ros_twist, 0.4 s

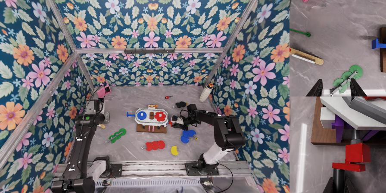R 282 -179 32, 6 64 -76, 100 -9 0, 15. L 269 314 212, 57 0 -82, 0 -100 0, 41. Camera -119 62 883, 64 -1 -77, -1 -100 0

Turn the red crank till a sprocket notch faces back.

right_twist: {linear: {x: -0.002, y: -0.007, z: 0.038}, angular: {x: -0.02, y: 0.01, z: -0.01}}
right_gripper: {position: 0.009}
left_twist: {linear: {x: 0.000, y: 0.000, z: 0.000}, angular: {x: 0.00, y: 0.00, z: 0.00}}
left_gripper: {position: 0.042}
